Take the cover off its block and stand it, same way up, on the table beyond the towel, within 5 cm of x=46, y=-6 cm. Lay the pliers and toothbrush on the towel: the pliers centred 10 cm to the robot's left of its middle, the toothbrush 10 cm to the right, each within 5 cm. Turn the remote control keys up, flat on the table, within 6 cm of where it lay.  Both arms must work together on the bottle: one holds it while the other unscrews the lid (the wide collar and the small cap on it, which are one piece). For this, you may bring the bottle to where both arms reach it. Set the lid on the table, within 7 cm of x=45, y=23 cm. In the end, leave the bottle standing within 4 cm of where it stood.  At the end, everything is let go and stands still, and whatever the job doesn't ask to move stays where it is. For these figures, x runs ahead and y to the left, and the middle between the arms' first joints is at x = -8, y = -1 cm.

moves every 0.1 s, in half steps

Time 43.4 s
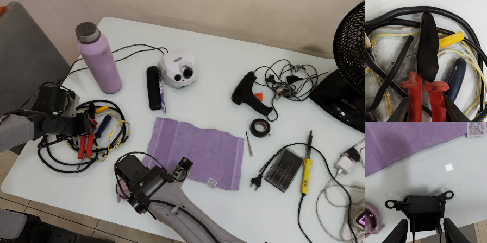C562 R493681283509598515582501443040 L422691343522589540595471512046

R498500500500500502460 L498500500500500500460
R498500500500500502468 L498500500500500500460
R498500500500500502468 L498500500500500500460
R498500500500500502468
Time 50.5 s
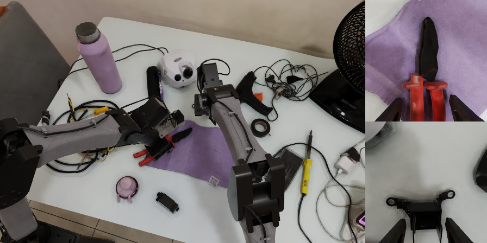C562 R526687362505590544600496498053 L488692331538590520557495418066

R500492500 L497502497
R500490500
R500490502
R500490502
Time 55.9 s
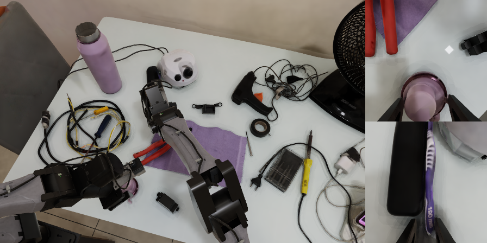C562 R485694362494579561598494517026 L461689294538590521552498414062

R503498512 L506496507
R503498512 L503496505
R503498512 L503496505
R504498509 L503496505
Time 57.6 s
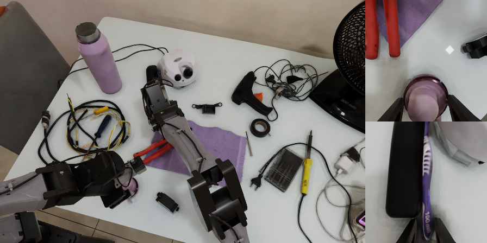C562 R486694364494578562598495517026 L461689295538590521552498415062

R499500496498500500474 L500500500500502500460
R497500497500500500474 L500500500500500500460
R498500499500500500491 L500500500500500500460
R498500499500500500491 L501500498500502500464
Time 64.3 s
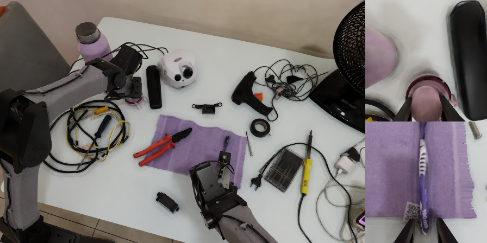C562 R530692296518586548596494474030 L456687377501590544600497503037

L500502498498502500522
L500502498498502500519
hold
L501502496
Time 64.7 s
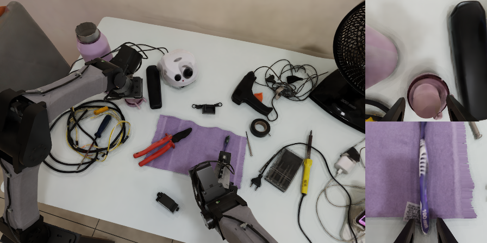C562 R530692296518586548596494474030 L456687377501590544600497503057

L501502496
hold
L501502496
L501502496
hold
L501502496
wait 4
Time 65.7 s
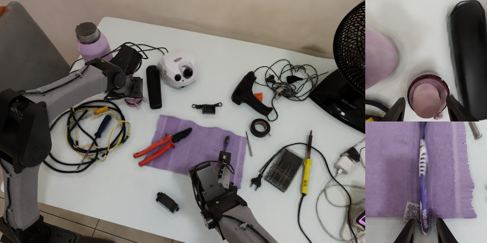C562 R530692296518586548596494474030 L456687377501590544600497502057

R500482498500500500536 L501480498
R499464496500500500536 L503458497
R499434488496498499519 L502432491501500504500
R498404484493498497500 L500416482501500506500
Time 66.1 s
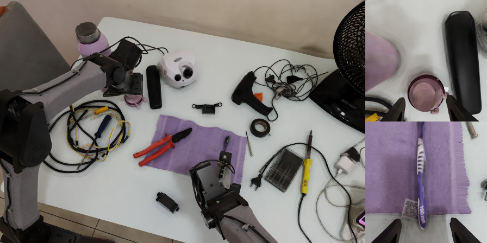C562 R531688296519587546596493474065 L457682378502590544600497502057

R468384522501492504500 L505396458514504505500
R445388554506488507500 L507370443529506501500
R414412598511480510500 L477366417536502498500
R389442624513472511500 L446378408540496495500
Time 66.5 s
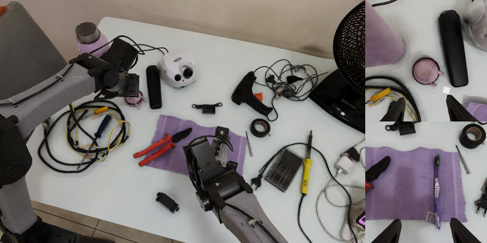C562 R523670309514582555597499476065 L455669366503587549600498499057

R379482633510468508500 L411422418532488495500
R374498636512464507500 L398460433521482495500
R369504643516464509500 L416480464518480496500
R368506646521462510500 L435484484518482496500
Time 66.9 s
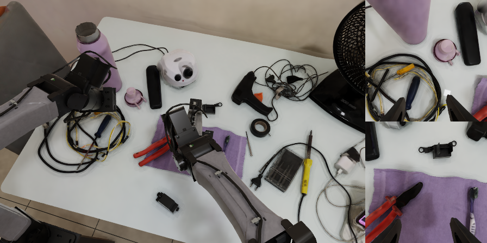C562 R508672331507581559599500488065 L441665353501585553600497503057

R367514644521462510500 L467478501519488495500
R366522638520462508500 L483474508518490496500
R368526629520464506500 L491470512518492496500
R370526621519464504500 L491472512516492496500
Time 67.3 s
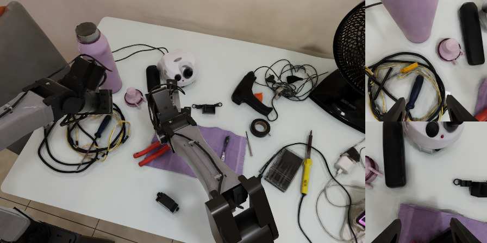C562 R493679353499576565600501501065 L439665352501584554600496504057

R385516599517470504500 L490472511516492496500
R399504579517474504500 L490474511516492496500
R423498547511478504500 L490476509514492497500
R438498525507482504500 L493484506508494498500
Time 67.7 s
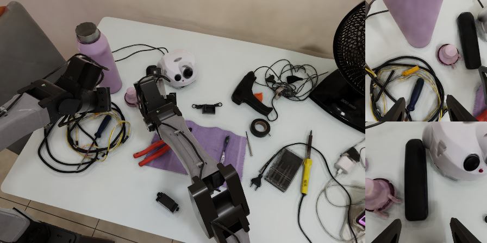C562 R482680367493569572600501508065 L439662353501581559600495506057

R454504505500484502500 L495494505
R462508496497486503500
R463512492497486503500
R465512492497486503500
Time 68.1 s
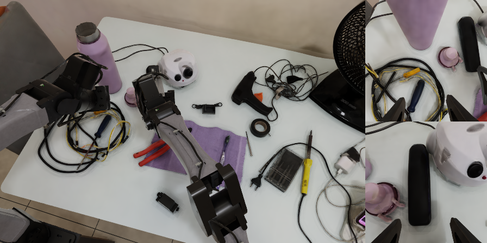C562 R481680368492568573600501510065 L438661354500580560600494508057

R465512492497488503500 L501504498
R467512491497488503500 L501504498
R470510493497490503500
R480508494496492501500
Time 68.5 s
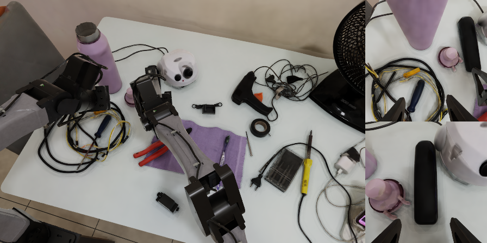C562 R478681367489569571599502514065 L438661354500580560600494508057

R489502498
hold
R504498501
R504500501
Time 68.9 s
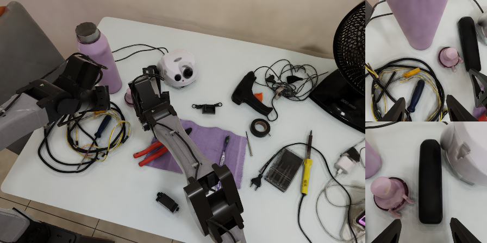C562 R477681367487570570599502515065 L438661354500580560600494508057

R504498501
R504498501
R504498501
R502498501
R502498501
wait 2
R507512513
R510526526
R508548533
R506568534
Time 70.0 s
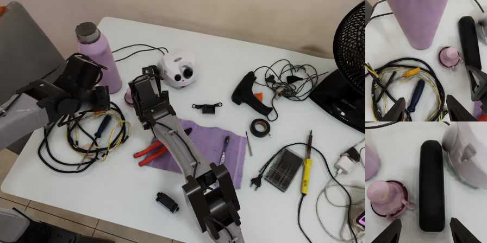C562 R476685369488569571599502515065 L438661354500580560600494508057

R510564526
R507546523
R504516516
R501494514
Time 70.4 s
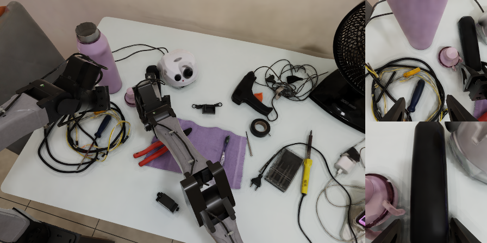C562 R477694371489571569599501515065 L438661354500580560600494508057

R501488512
R503490512
R503490512
R502494510
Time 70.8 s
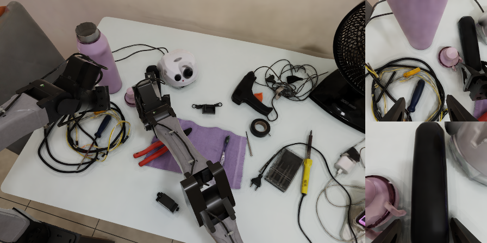C562 R477693371488571569599501515065 L438661354500580560600494508057

R502494510
R502494510
R501498506
R499500504
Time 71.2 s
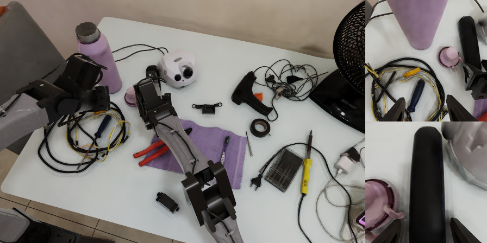C562 R477692372488570570599502515065 L438661354500580560600494508057

R499502502
R498504500
R498504500
hold
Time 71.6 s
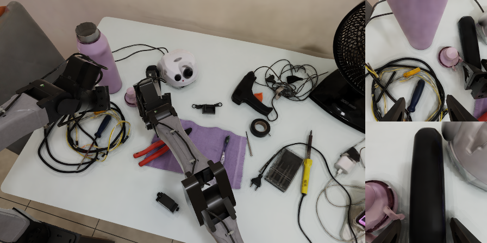C562 R477692373488570571599502515065 L438661354500580560600494508057

hold
hold
hold
hold
R500498498500500498460
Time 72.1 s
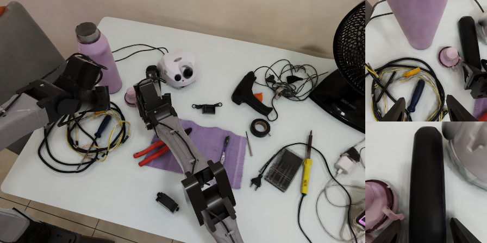C562 R477693373488570570599502515056 L438661354500580560600494508057

R500498500500500498460
R498498499500500500460
R500500498500500500460
R499500496498500499460
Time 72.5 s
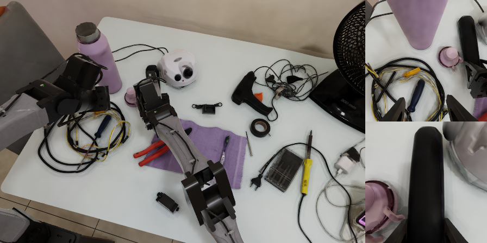C562 R477693373488570571599502516045 L438661354500580560600494508057

R499500496498500499460
hold
hold
hold
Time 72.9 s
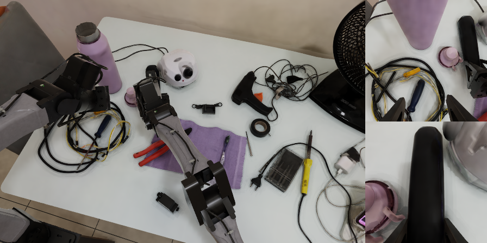C562 R477693373488570570599502516045 L438661354500580560600494508057

hold
hold
hold
hold
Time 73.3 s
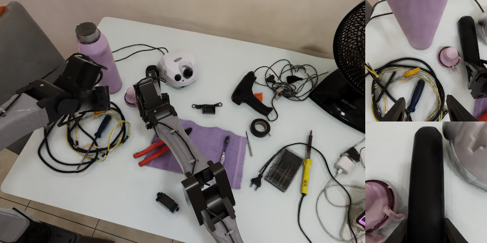C562 R477692373488570570599502516045 L438661354500580560600494508057

hold
hold
R500484500 L483502496499502502530
R500466500 L466502494499502504530
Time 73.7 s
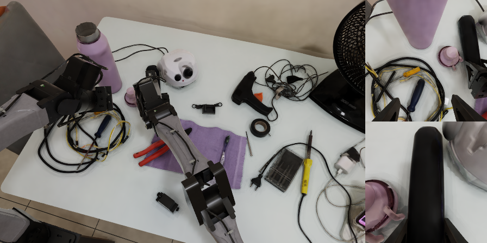C562 R477692373488571570599501516045 L437663353500581559600495508079

R499446488 L444502472485514499516
R496430476498500499490 L428492455476526493500
R482388474504494507490 L439456451477540479500
R463332472512488516490 L461432447478554468500
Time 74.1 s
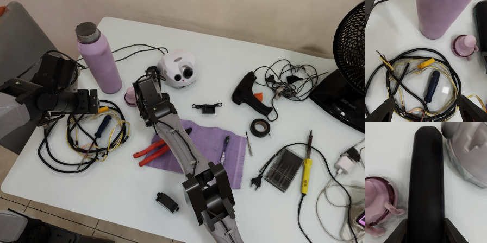C562 R478690371489574567599500516045 L425664349507587548600491502087

R464282486528470524490 L496414456486564458500
R468240505544456531490 L521396466494570450500
R498244527564442528490 L541386472505574443500
R520262551580436525490 L551386472513574440500
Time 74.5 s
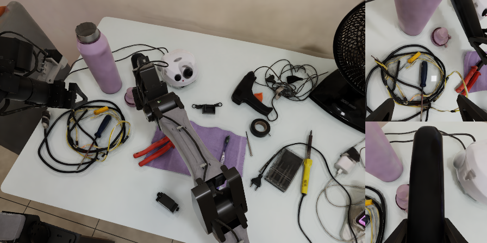C562 R474668369469565569593507536045 L424651348538584540592469476087

R552312558589434512490 L562394475520574436500
R561342558597434502490 L569400478523574433500
R555360541608432489490 L578398482533576429500
R542354523619428482490 L584392489542576425500
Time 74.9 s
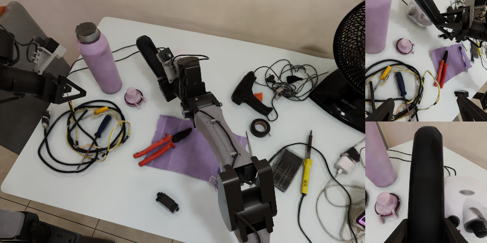C562 R490664378450546573580493560045 L432640347572564528567449446087

R539344507635428473490 L597402492547576427500
R542336496648428465490 L606412496550574431500
R549354482658434455490 L608440497544566449500
R554382469664440445490 L608462497538560462500
